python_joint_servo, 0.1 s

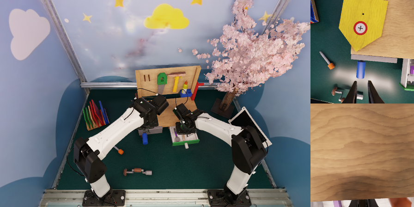R joints 36 103 75 -47 8 31, 327 -104 93, 28 2 -96, 5 -100 0, 12. L joints -43 98 98 -78 -20 -53, 290 109 228, 38 11 -92, 20 -98 -3, 18. Camera -124 68 897, 63 -1 -77, -1 -100 1
right.servo_j([0.620, 1.796, 1.306, -0.829, 0.140, 0.539])
right.gripper.move(0.012)
left.servo_j([-0.756, 1.708, 1.707, -1.367, -0.344, -0.917])
left.gripper.move(0.018)

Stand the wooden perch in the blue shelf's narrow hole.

right.servo_j([0.617, 1.776, 1.372, -0.917, 0.139, 0.534])
right.gripper.move(0.000)
